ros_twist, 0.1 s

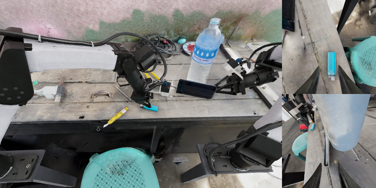R 285 -423 54, 10 86 -50, 91 -28 -31, 36. L 230 -109 44, -11 -45 -89, -95 31 -4, 42. Camera -95 -56 483, 64 -3 -77, -3 -100 1

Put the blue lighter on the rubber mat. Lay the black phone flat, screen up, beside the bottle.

right_twist: {linear: {x: 0.005, y: 0.026, z: -0.019}, angular: {x: 0.01, y: -0.03, z: -0.02}}
right_gripper: {position: 0.036}
left_twist: {linear: {x: 0.002, y: -0.010, z: -0.029}, angular: {x: 0.00, y: 0.00, z: 0.00}}
left_gripper: {position: 0.041}
